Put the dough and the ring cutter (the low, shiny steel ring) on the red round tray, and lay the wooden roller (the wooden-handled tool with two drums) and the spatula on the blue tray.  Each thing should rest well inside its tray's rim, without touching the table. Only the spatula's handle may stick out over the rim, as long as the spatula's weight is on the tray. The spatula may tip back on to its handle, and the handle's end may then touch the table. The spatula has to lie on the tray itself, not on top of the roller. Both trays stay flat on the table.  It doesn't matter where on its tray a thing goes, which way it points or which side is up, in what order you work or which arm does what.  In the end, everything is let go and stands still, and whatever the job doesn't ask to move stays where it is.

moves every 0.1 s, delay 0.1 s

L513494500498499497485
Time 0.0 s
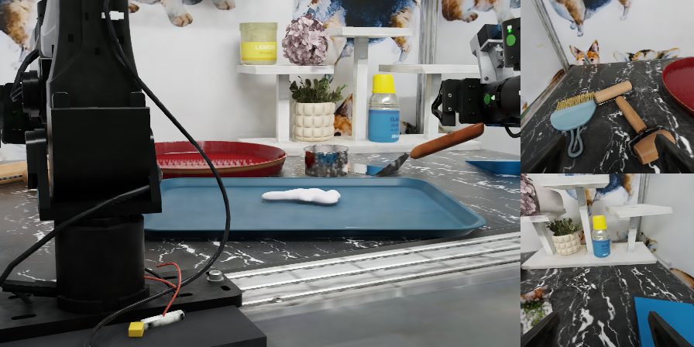C511 R576522506479518596598506520091 L426524447450524583586511549092

L527488500497498494485
L524486500498498494492
L524490498496494491500
L524503495490491487500
L532506495488491485500
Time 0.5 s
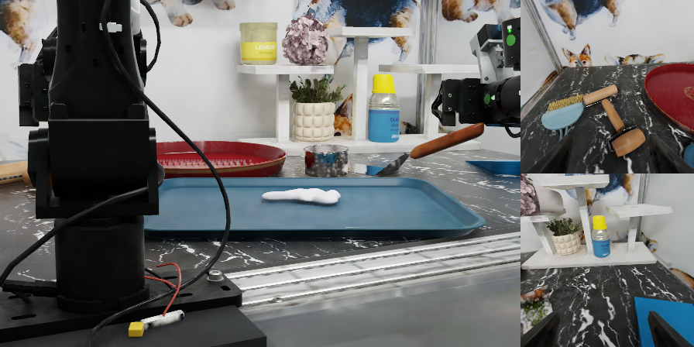C511 R576522506479518596598506520091 L439519449453529584588506547077

L533503493488489483500
L531506490487486482500
L523510488487486485500
L523510486486485484500
L526509485485483483500
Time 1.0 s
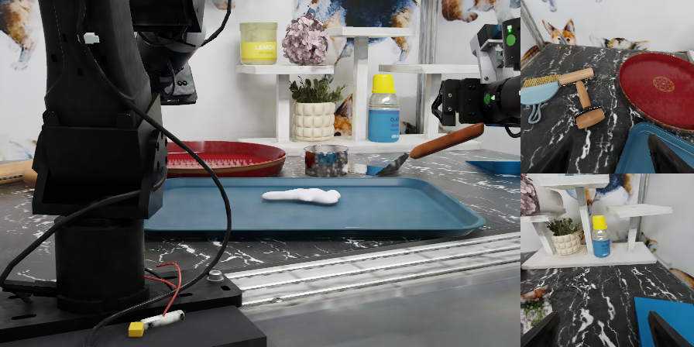C511 R576522506479518596598506520091 L455517450457547577586494551077

L519507487488485487500
L523508487487485487500
L523511483485483486500
L516508486488485490500
L522504487488485489500
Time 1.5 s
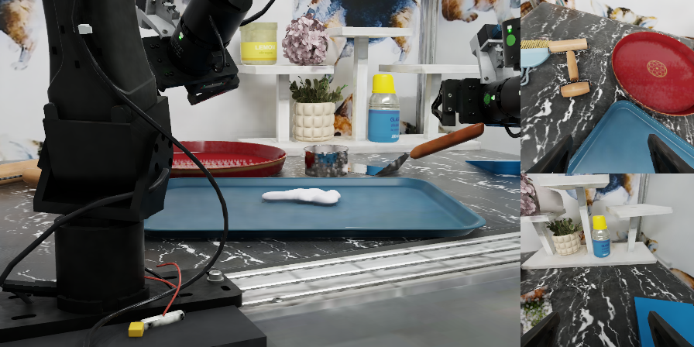C511 R576522506479518596598506520091 L470517450460565565577485562077

L524506484486483488500
L518504487488486491500
L524505486488485490500
L526507483485484489500
L520505487487486492500
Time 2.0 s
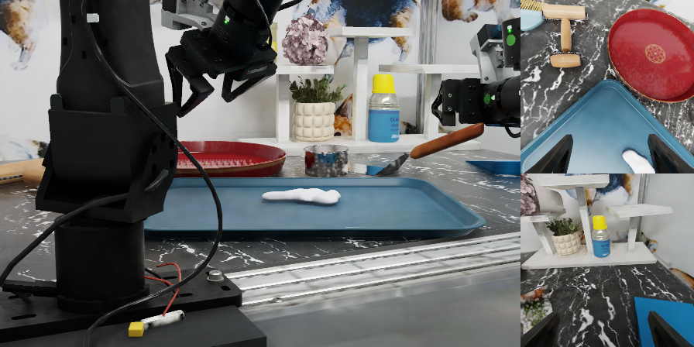C511 R576522506479518596598506520091 L480517449462577551565483574077

L526505486487486491500
L527506482485484491500
L522505484486486493500
L527506485485486493500
L527506481483485493500
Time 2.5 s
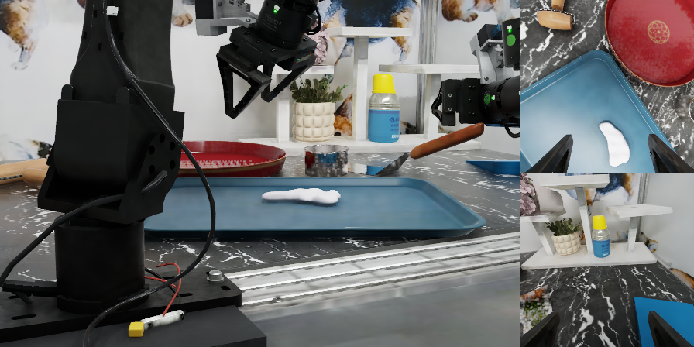C511 R576522506479518596598506520091 L494518450468587537552483584077

L526505483485486494500
L529506482485486495500
L529507479483485496500
L528506482484486497500
L526511482485488498500
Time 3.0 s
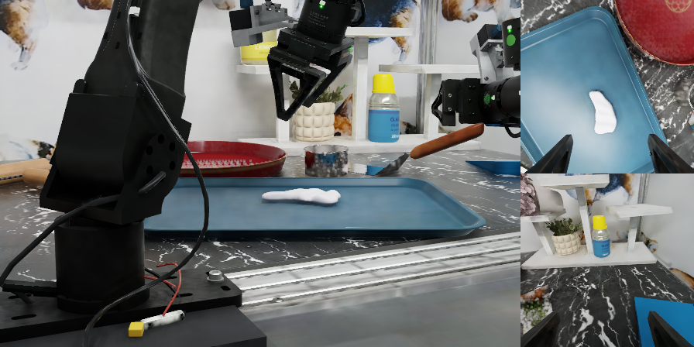C511 R576522506479518596598506520091 L510519451475594523538488592077

L519513480486490500500
L516513482488491501500
L507509484490493503500
L497511485492495504500
L490512487493496504500
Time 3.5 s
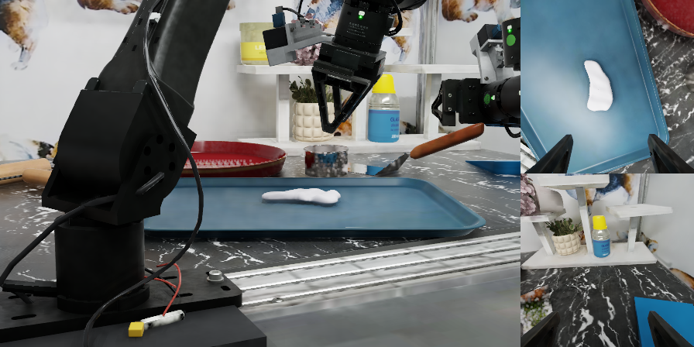C511 R576522506479518596598506520091 L519524449478596514531494595077

L488514488493497504500
L488515489494498504500
L489513492495498504500
L488512493496498504500
L488511494496498503500
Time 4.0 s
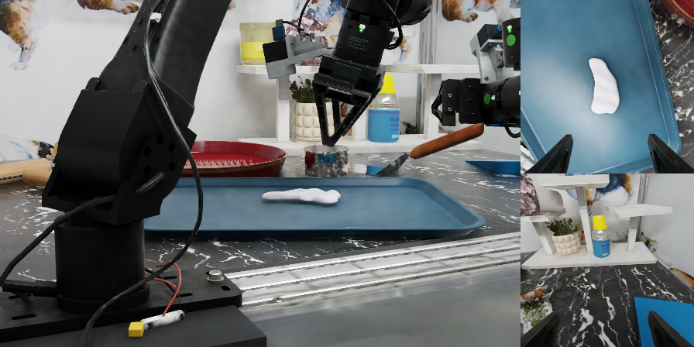C511 R576522506479518596598506520091 L518528448477597512530496595077

L487512493496498504500
L488509493496499504500
L490505494496499503500
L490502493496499503500
L490502493496499504500
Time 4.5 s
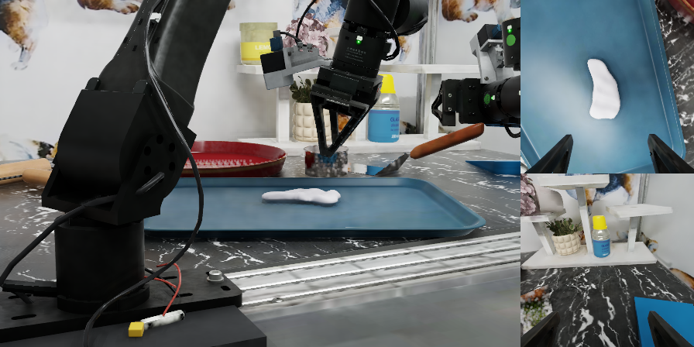C511 R576522506479518596598506520091 L518531448477597511530496595077

L489501492496499504500
L489501492496499504500
L489501491496499504500
L489501491496499504500
L489501491495499504500
L489501492496499504500
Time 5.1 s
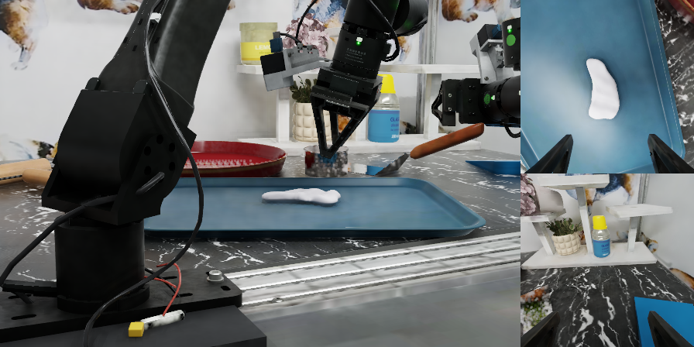C511 R576522506479518596598506520091 L518531448477597512530496595077

L489500492496499504500
L489500492496499504500
L489500491496499504500
L489500491496499504500
L483511491496499504500
L477522490496499504500
L475529491496500504500
L478527496498500502500
L485518501
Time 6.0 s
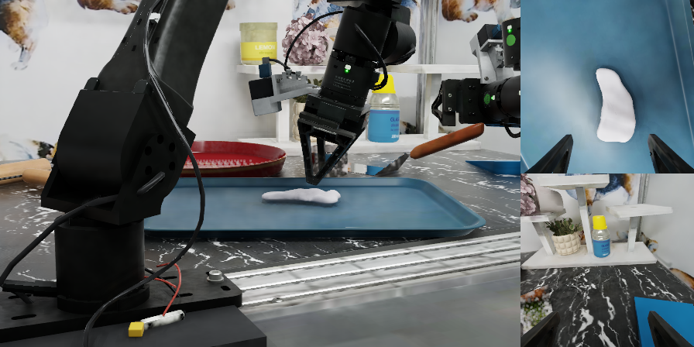C511 R576522506479518596598506520091 L512541446474596507529501596077

L489514502
L491508500
L492505498
L491505496498501503500
L490505495497500503500
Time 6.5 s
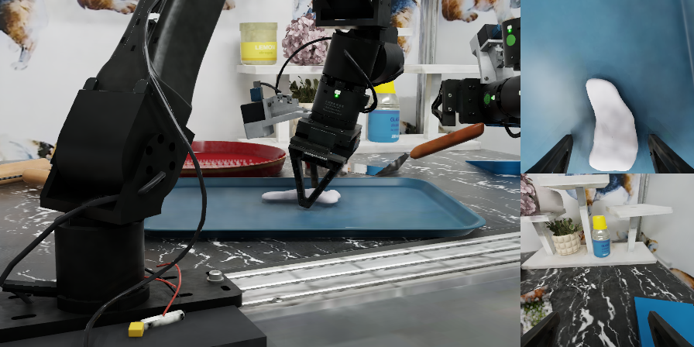C511 R576522506479518596598506520091 L512546448476597510529497596077

L489508495497500503500
L489510495497500503500
L489513495497500503460
L488515494497500503460
L489514497498499503460
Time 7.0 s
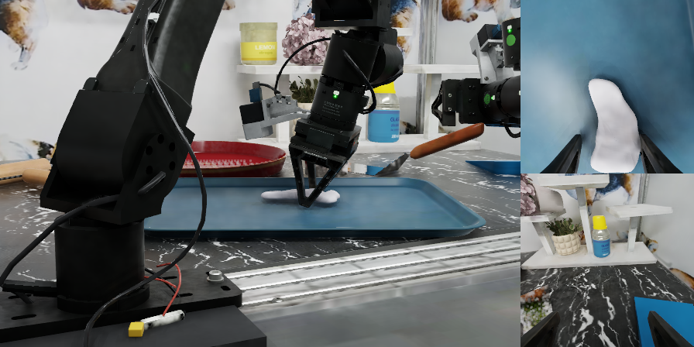C511 R576522506479518596598506520091 L511546446476597508530499595046

L491514500499499503460
L491514500499499503460
L491514501499499503460
L491514501499499503460
L491514501499499503490
L491514501499499503490
L491514501499499503490
L491499501499499503490
L491484501499499503490
L491482501499499503490
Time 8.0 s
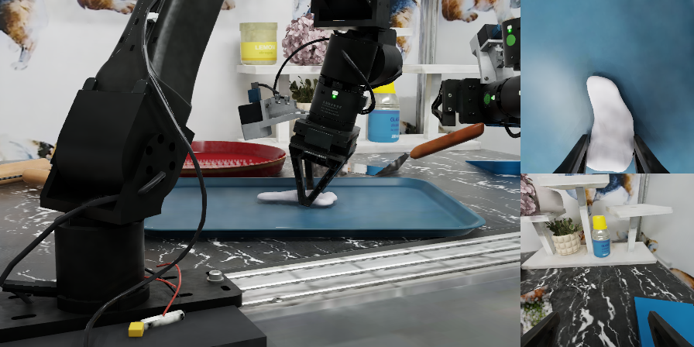C511 R576522506479518596598506520091 L511546446476597509530499595044

L482476510499505503490
L471472514498512504490
L467472513497514505490
L464470517498519505490
L465470519498524505490
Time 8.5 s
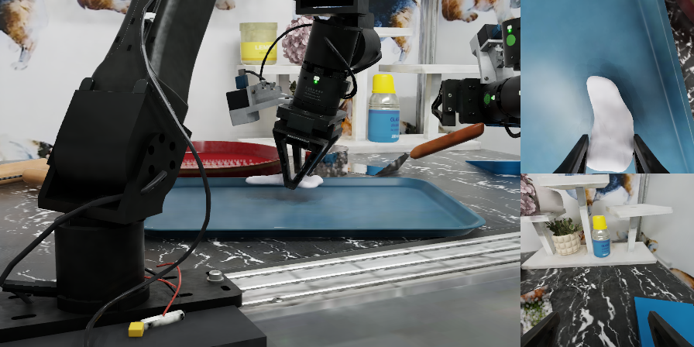C511 R576522506479518596598506520091 L505541454478597512538497592044

R500485500 L465472521498527505490
R500470500 L466475522499528504490
R499466501 L475479516499523504490
R488471497494499498500 L480480514500523503490
R477490492483499493500 L482479515500522502490
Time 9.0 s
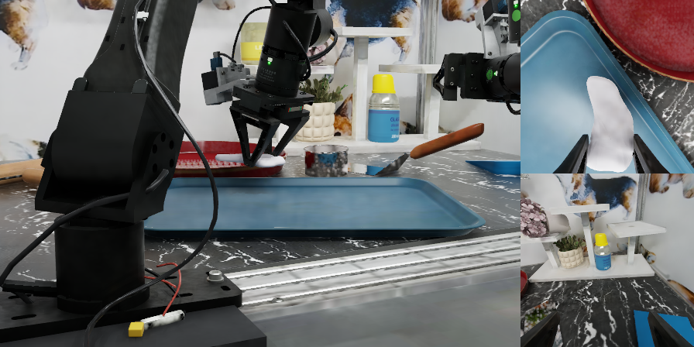C511 R575509506478512597598507521091 L495537462480597516562500578044

R473494488479499491500 L482479516501521501490
R471500485477500489500 L479478519501522501490
R473512482474502487500 L478479520501524501490
R482519484477503488500 L483480516501521501490
R482519484476503488500 L482482518501523501490
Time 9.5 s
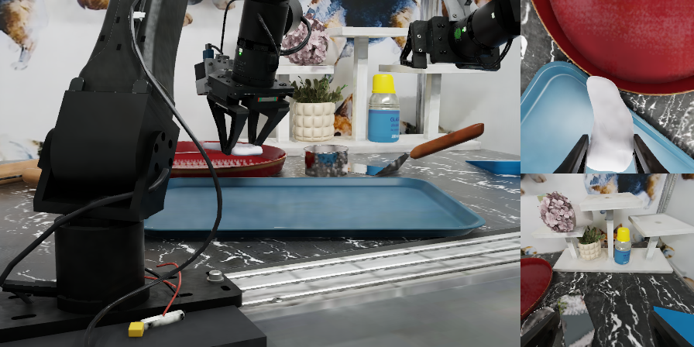C511 R558504502472535589596504528091 L487533469484597520579501561044

R481518483476503488500 L480483520501525501490
R483511486482502491500 L485485515501520500490
R481510485482501491500 L482487518500521500490
R481512484479501490500 L481491520499524501490
R470512483477499490500 L477491525499527501490
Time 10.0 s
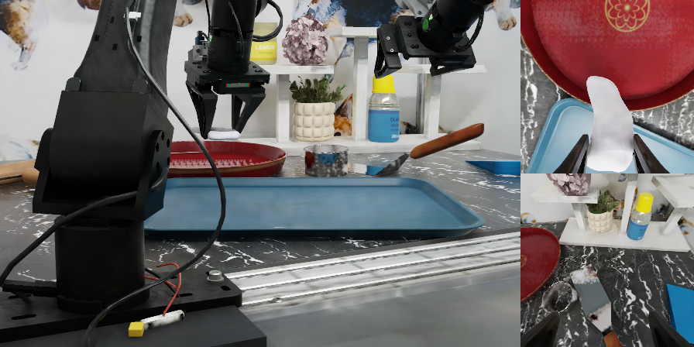C511 R548509497477560577596500529091 L481528477490596526592499540044

R466513481475497490500 L472496525498529501490
R480514482481498492500 L480501515496522501490
R480517482481498492500 L481503513495522501490
R477518481480498493500 L482503515495523501490
R475513485483498495500 L486502513496520501490
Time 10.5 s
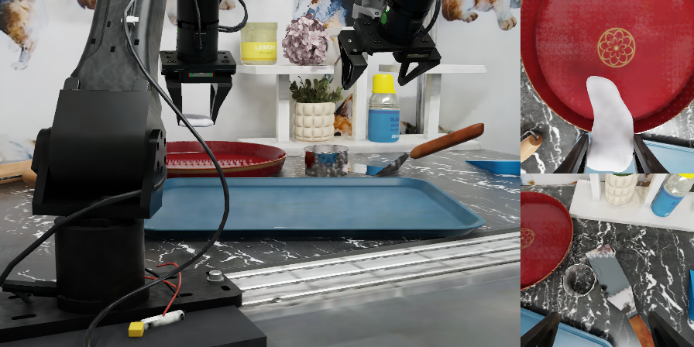C511 R535514493480578559594499533091 L472526488497596529599499514044

R476518488485497495500 L481507513496516501490
R482520489487498496500 L483510510495514501490
R481520493489498496500 L485511512496513500490
R487513494492499497500 L490510505496509500490
R492511497496499499500 L495513499495506499490
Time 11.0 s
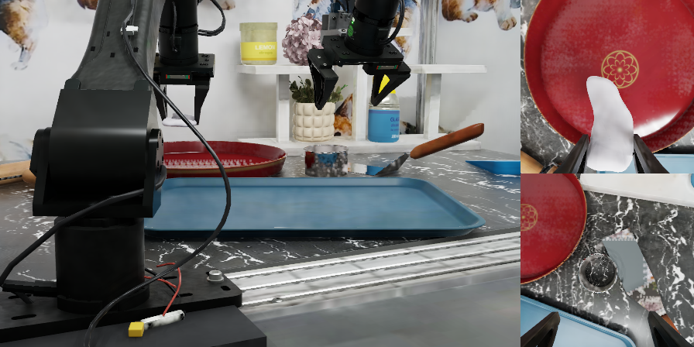C511 R527522491482587545593500536091 L465529495500596529600501499044

R495509500 L499514498496503499490
R496510503 L500515500497502499490
R497513504 L500516501
R499515504 L499515501
R499514503 L499516501
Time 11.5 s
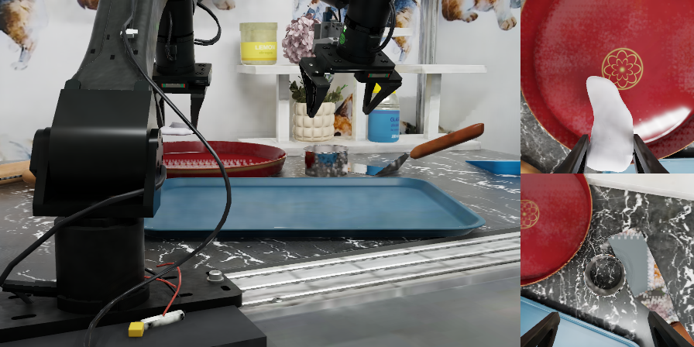C511 R524525492481588544593502537091 L465531496500596528600501497044

R499513504 L500517501
R500513505 L499518500
R501512504 L499518499
R503510503 L500515498
R503507502 L500512498
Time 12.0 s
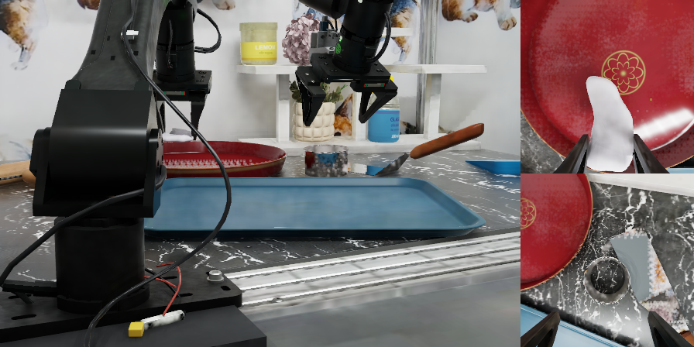C511 R523528493480588544593502536091 L465534497500596528600501497044

R503506501 L500510498
R503506501 L500510497
R503506501 L500510497
R504506500 L500510497
R504506500499500497500 L500510497
R504506501499500497500 L500510497497501499490
R504506500499500497500 L500509497
R504506500 L499507497
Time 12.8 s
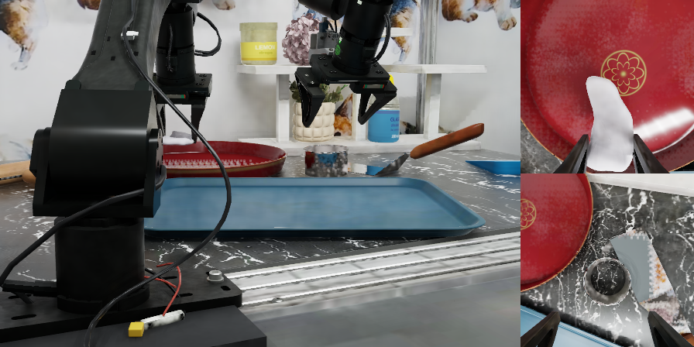C511 R523528493480587544593503537091 L465535497501596528600500496044

R504505500 L499506497
R504505501 L499505497
R504505501 L499505497
R504505500 L499505497
R504505500 L499505497
R504505500 L499505497
R504505500 L499505497
R504505501 L498505497
R504505500 L498504497
R503503500 L498503498
R503502500 L498502498
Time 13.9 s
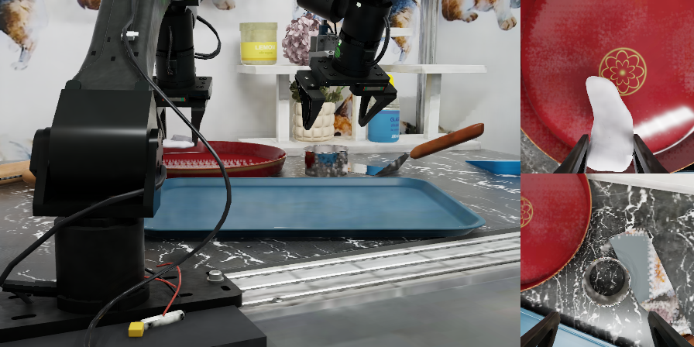C511 R523529493481588544593502536091 L465536496501596527600500496044

R503502500 L499502498
R503502500 L499502498
R503502500 L499502498
R503502500 L499502498
R503501500 L499502498
R502501500 L499502498
L499502498
L499502498
L499502499
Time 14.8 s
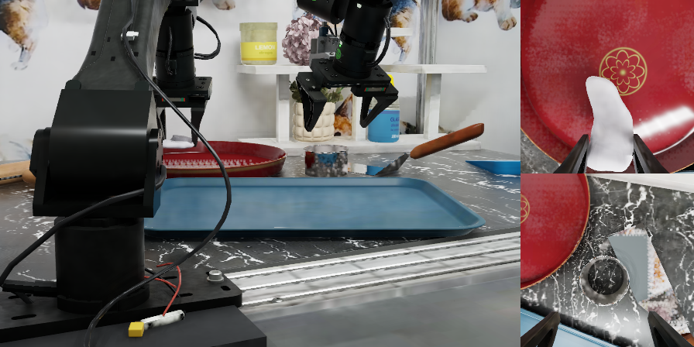C511 R524529493482588543593501537091 L465536496501596527600500496044

R498508505 L497511496499497500490
R496517509 L495519494499495500490
R494526514 L495525497500494500490
R491529516 L495518505503492501490
R490527515 L496509514506494501490
R489523515502499503500 L497507515506495501490
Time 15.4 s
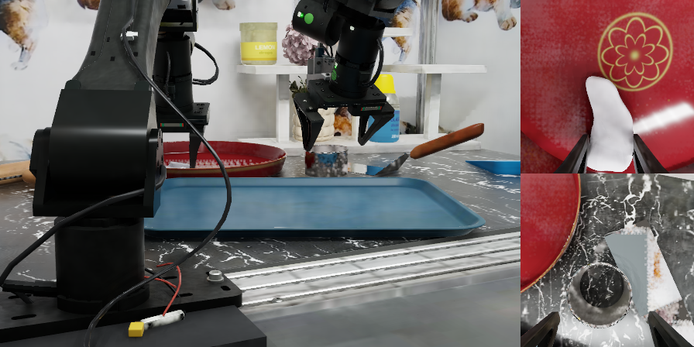C511 R524539497485589542593498536091 L465546494501597523600499499044

R490517512502499503500 L497510511504496501490
R491513511502499504500 L497511507502497501490
R492510507501499503500 L498514505501497501490
R493510505501499503500 L498517503
R494506503501499503460 L498518501499497501523
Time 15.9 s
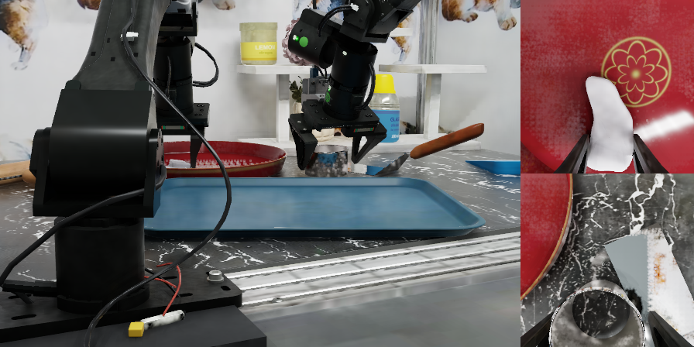C511 R522545501484589543593499536091 L464546497501596528600499500044

R495504501501499502460 L498519500498498501523
R496501501500500502460 L498519498498498501521
R497501500500500502460 L498519495496498501500
R497501500500500502460 L498519495496498501500
R497501500500500502460 L498519494496498501500
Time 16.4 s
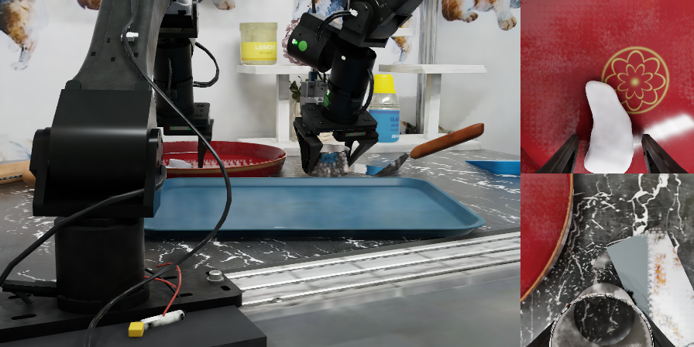C511 R522546501484589543593499536069 L465546498501595530600499500065

R497490500 L498502492496498501500
R497479500 L498485490496498501500
R495462500 L493466482496491501500
R491445501501498502490 L488447476496485501500
R476437504502496503490 L479438472499478502500
R465438504502493504490 L471429472504473504500
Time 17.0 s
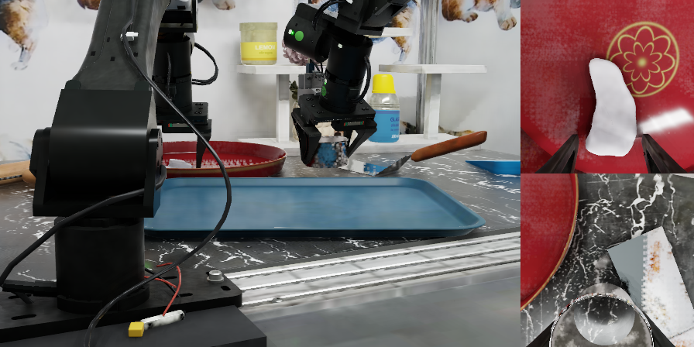C511 R520538502484589542593499537069 L463543492499598521600499509065

R459452502501492503490 L468435472506471505500
R457473497499490500490 L469450470504471504500
R467495493497491496490 L475469475502476504500
R467503494496491495490 L475477474502476504500
R464500497498491497490 L473476471503475504500
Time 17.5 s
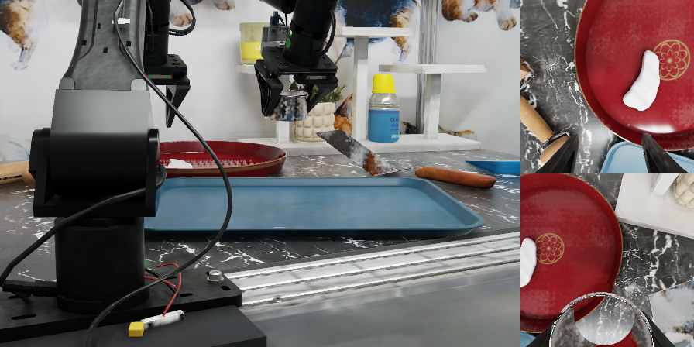C511 R504526506478588542589501545069 L453528483489597523593502537065

R468494499499493499490 L477473477504479504500
R469497499500493500490 L472467479508477505495
R470503499499493499490 L469468477508475506495
R476503499499494500490 L475474479507480505500
R481509499499496500490 L470476480508479505500
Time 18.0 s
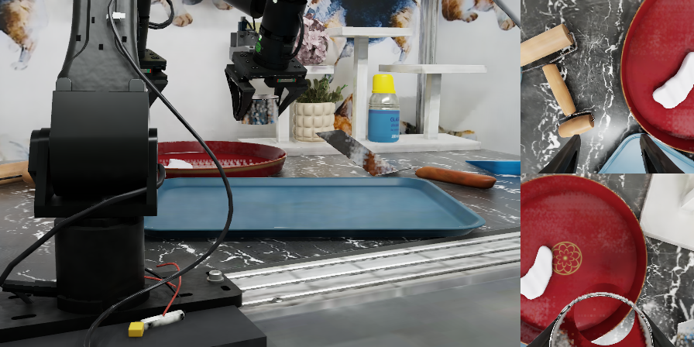C511 R492528510475588541586501551069 L443525473481596520580503559061

R487513499499497500490 L467478479509478506500
R486507501 L472480482508481505500
R486506502501497502490 L470485486508483506500
R487503503501498503490 L472490491509485506500
R487501504502498504490 L473495491508487505500
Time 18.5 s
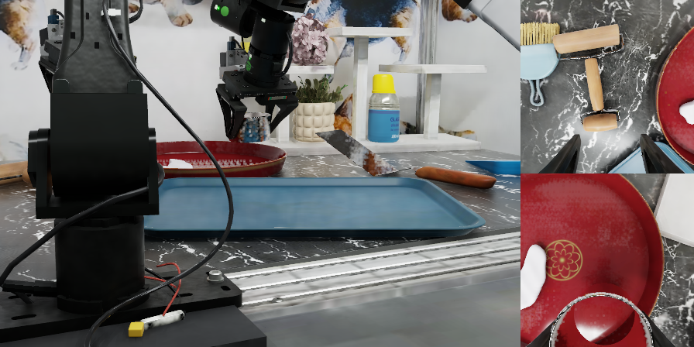C511 R491535510478590538585499552069 L434525466476595519567502574061

R487499505502499504490 L477497496507490505500
R488498505502499504490 L483495503507494505500
R489498504502499503490 L488494507507496505500
R490496504502499503490 L491495507506497505500
R490494504502499504490 L491496505504497504500
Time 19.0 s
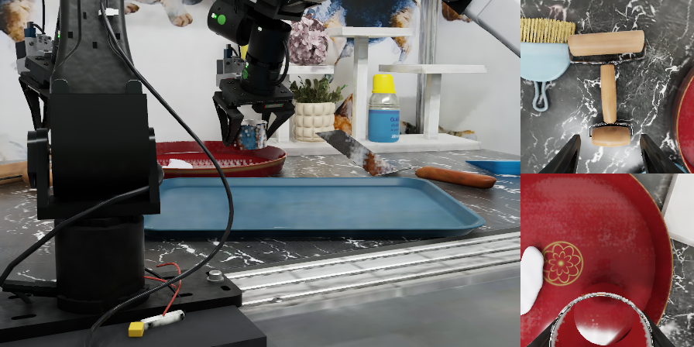C511 R489537510478590538585499553069 L429529466473594521562501578061

R491493503502499504490 L491497504503497504500
R491493502502499504490 L490499503502497504500
R492493501501499503490 L490502502502497504500
R493494501501499503490 L491504501501497503500
R493494501 L492503500500498503500
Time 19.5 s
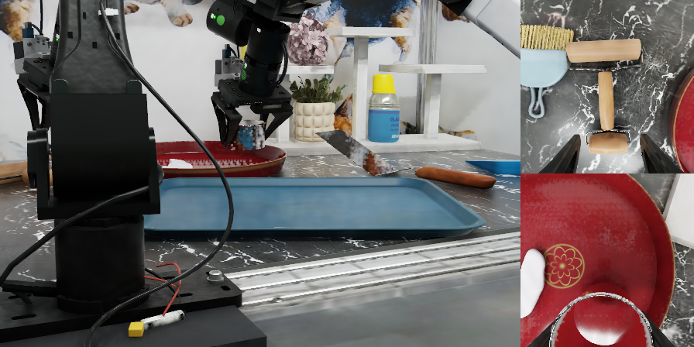C511 R489537511477589538585499553069 L428530467473593523562499579061

R493494501 L494500500500498503500
R493494501 L495498500500498503500
R493494501 L495497500501498503500
R493494501 L495497500500498503500
R494494501 L495497500500498503500
R495495501 L495497499500498503500
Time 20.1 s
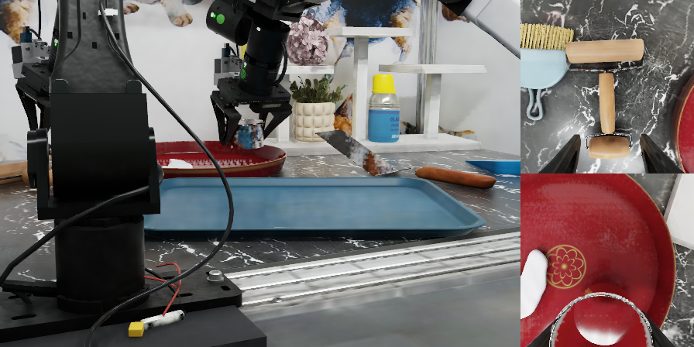C511 R488536511475589539585500553069 L427531467473593523562499579061

R496497501 L495497499500498503500
R496497501 L495497499500498503500
R497497501 L495497499500498503500
R497497501 L495497499500498503500
R497497501 L496497500500498503500
R497497501 L497497500
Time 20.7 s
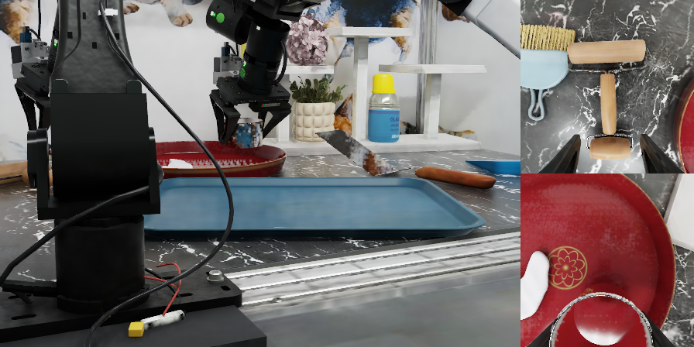C511 R488536511475589539585500553069 L426531467471593522561500579061

R497497501 L498497501
R497497500 L499498501
R497497500 L499498501
R497497501 L500498501
R497497501 L500498501
R498497501 L500498501
R498498500 L500498501
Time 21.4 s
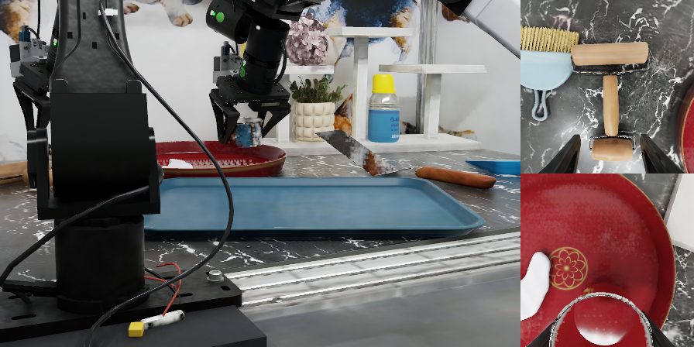C511 R487536511475589539584501554069 L426530467470593522561501579061

L500498501
R498499500 L500498501
L500498501
L500498501
L500498501
